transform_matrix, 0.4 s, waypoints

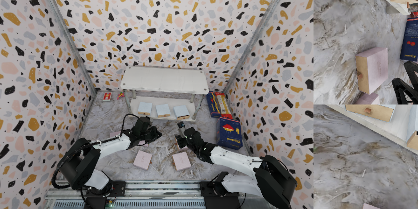R 280 -102 110, 73 34 -59, 47 -88 7, 43. L 271 14 117, 33 -73 -60, 6 -62 78, 4. Camera -117 52 870, 64 -2 -77, -1 -100 2
right matrix: 0.493 0.469 0.733 0.280 0.331 -0.880 0.340 -0.102 0.805 0.074 -0.589 0.110; gripper: 0.043
left matrix: 0.941 0.060 0.334 0.271 0.297 -0.620 -0.726 0.014 0.164 0.782 -0.601 0.117; gripper: 0.004

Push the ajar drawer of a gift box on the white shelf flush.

right matrix: 0.386 0.203 0.900 0.367 0.079 -0.979 0.186 -0.168 0.919 0.000 -0.394 0.123; gripper: 0.044
left matrix: 0.866 -0.130 0.482 0.387 0.311 -0.615 -0.725 -0.097 0.391 0.778 -0.492 0.156; gripper: 0.005
